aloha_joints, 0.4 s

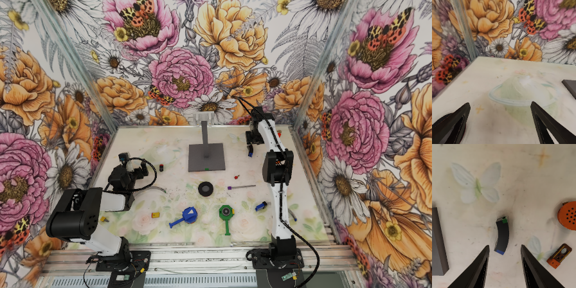R joints 4 146 142 -73 0 0, 543 -271 76, 25 1 -97, 5 -100 0, 51. L joints 3 92 22 55 -6 -2, 398 336 109, 96 14 -25, 15 -99 2, 96. Camera -140 -58 887, 64 -1 -77, -1 -100 0
[0.046, 1.609, 0.381, 0.958, -0.105, -0.042, 1.00, 0.061, 2.549, 2.475, -1.265, 0.004, 0.001, 0.53]

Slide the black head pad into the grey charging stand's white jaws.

[0.046, 1.609, 0.381, 0.958, -0.105, -0.042, 1.00, 0.064, 2.537, 2.320, -1.094, 0.002, 0.004, 0.52]
